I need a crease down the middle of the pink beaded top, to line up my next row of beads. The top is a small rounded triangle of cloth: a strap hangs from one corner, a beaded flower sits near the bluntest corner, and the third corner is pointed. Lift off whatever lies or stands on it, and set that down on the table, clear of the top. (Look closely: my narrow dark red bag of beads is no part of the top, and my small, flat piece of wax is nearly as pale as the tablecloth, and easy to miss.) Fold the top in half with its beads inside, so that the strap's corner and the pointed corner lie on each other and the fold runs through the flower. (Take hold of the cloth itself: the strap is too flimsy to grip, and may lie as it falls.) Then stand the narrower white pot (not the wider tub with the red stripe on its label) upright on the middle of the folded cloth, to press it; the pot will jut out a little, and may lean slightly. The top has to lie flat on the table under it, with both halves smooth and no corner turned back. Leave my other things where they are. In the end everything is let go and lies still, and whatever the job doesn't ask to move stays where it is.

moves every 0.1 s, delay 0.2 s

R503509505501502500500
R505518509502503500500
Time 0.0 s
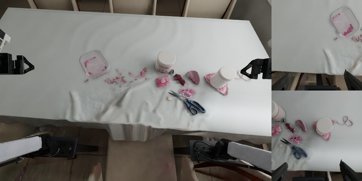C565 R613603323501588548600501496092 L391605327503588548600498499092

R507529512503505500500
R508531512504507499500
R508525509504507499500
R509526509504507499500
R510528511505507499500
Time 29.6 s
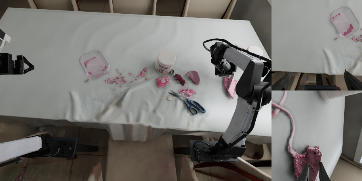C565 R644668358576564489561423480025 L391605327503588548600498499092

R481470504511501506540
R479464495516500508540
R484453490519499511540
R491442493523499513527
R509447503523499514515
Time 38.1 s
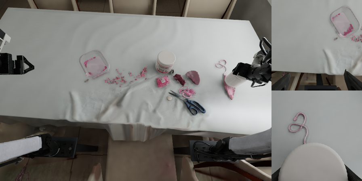C565 R645651351523582552591500459086 L391605327503588548600498499092

R493495497504499498490
R495497499504499499490
R495498499503499499490
R495498499503499499490
R495500499503499499490
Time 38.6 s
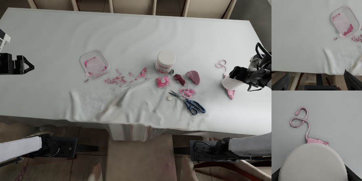C565 R642653349523582553592500460086 L391605327503588548600498499092

R494502498
R494501497
R494501496
R494501496
R494501496
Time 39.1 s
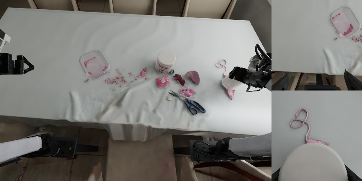C565 R643654349524580555592500460086 L391605327503588548600498499092

R494501496
R494501496
R494501497
R495501498
R497501498
R498501499
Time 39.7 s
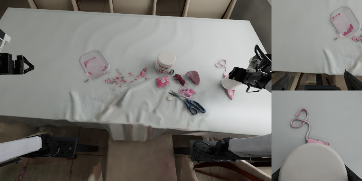C565 R642654349524579556592500460086 L391605327503588548600498499092

R498501499
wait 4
R500500500500500500514
R500500499500500500506
R500500499500500500505
R502496503
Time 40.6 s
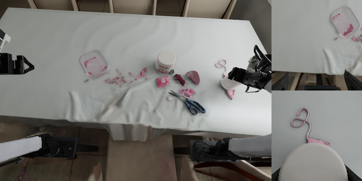C565 R641655348523581554592500461091 L391605327503588548600498499092

R503494504
R503495504
R499489495
R495483487
R491477477
R490477473
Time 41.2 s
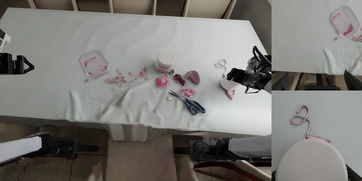C565 R640653346523580555592500461091 L391605327503588548600498499092

R489475470
R488471469
R489468470
R490466474
R496475487
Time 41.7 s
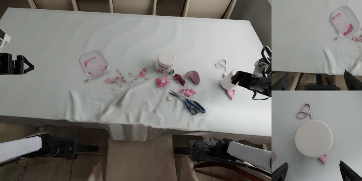C565 R635642334523580555592500461091 L391605327503588548600498499092

R501481499503501499500
R503489503
R503493503
R503492504
R503492504
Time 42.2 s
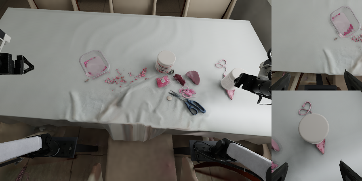C565 R632637329523581555592500461091 L391605327503588548600498499092

R503495503
R502499501
R502501500
hold
hold
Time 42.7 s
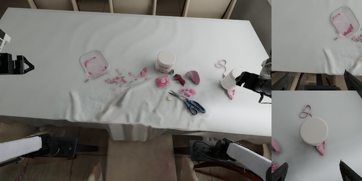C565 R633634329524579556592500461091 L391605327503588548600498499092

hold
hold
hold
hold
hold
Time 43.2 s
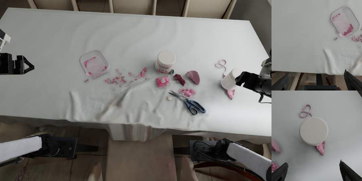C565 R633635330524580556592500461091 L391605327503588548600498499092

hold
hold
hold
hold
hold
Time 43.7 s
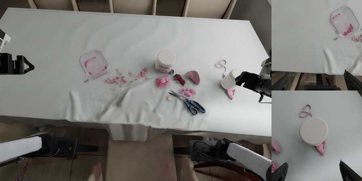C565 R633635330524580556592500461091 L391605327503588548600498499092

hold
hold
hold
hold
hold
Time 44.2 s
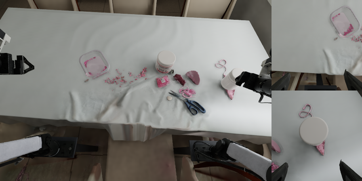C565 R633635330524580556592500461091 L391605327503588548600498499092

done
